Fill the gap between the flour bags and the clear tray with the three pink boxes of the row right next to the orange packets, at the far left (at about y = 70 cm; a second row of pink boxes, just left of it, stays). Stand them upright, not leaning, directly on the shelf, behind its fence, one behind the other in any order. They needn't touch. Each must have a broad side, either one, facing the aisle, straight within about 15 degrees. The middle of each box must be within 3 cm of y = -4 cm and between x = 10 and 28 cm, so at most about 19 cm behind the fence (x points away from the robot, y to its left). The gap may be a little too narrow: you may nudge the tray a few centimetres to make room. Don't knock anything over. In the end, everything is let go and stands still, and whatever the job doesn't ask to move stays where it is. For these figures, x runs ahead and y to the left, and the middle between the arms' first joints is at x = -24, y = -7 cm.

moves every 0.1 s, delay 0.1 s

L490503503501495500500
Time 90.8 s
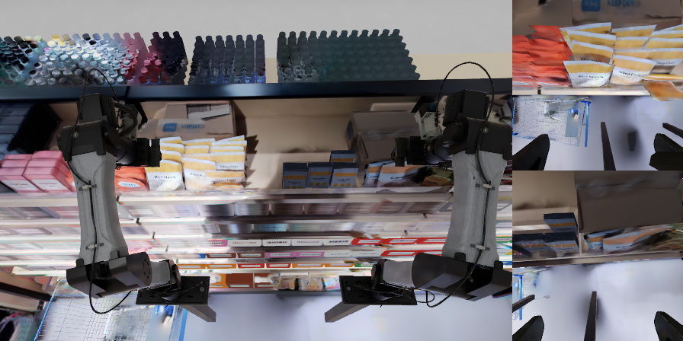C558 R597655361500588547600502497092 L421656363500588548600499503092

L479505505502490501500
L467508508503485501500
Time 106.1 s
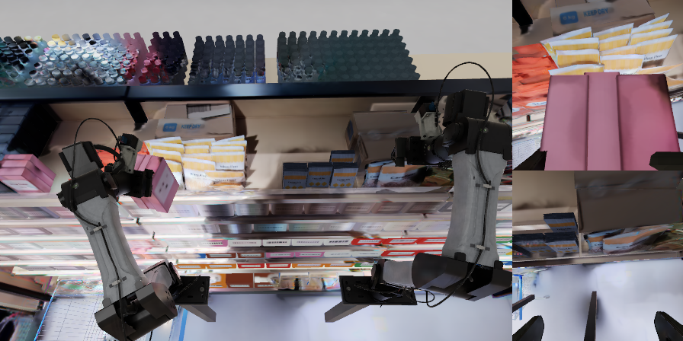C558 R597655361500588547600502497092 L423666356516574565597498478071

L542484510508520498500
L545484510507521498500
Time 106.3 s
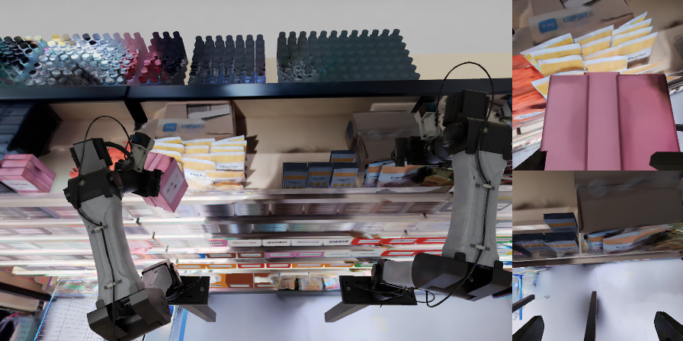C558 R597655361500588547600502497092 L429666356523574563595498468071

L539484510507518497500
L538484511507518497500
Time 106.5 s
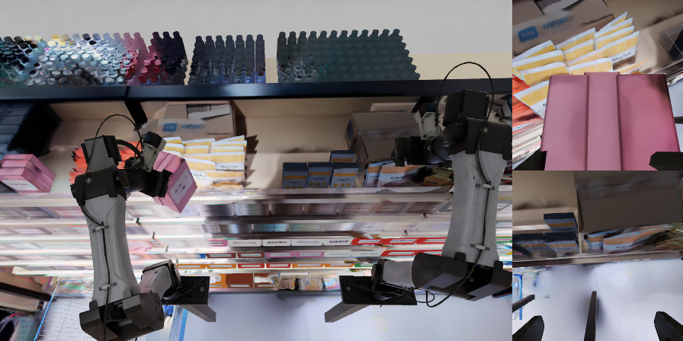C558 R597655361500588547600502497092 L436666357530574560591498458071

L542483513507520497500
L538482512508518497500
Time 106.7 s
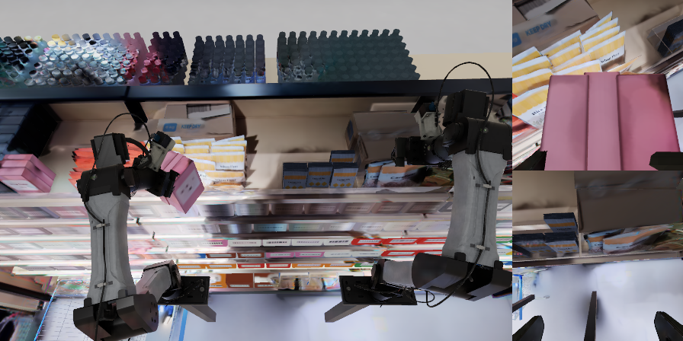C558 R597655361500588547600502497092 L442667357535575557586498450071

L539480512508519497500
L543477513509521496500
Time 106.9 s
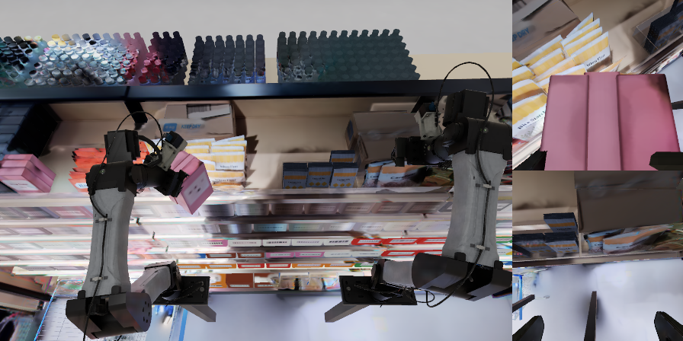C558 R597655361500588547600502497092 L448668358540575552581497442071

L539476512509519496500
L541474513510519495500
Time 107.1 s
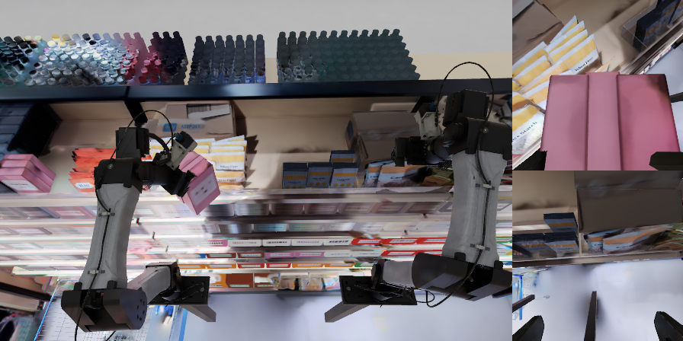C558 R597655361500588547600502497092 L454669358545576547575496434071

L545471513510521495500
L541471512510519494500
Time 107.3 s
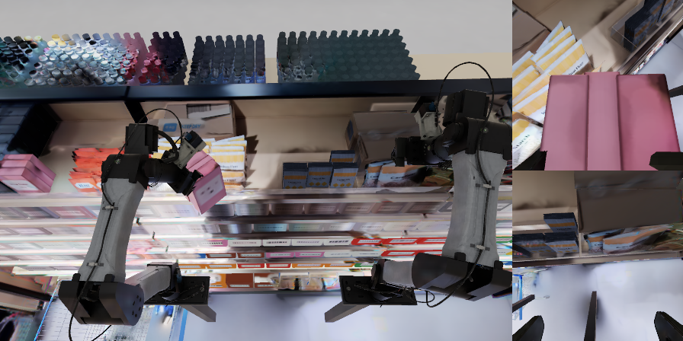C558 R597655361500588547600502497092 L459669359549576543569496428071

L542473512509520494500
L546473512509521493500
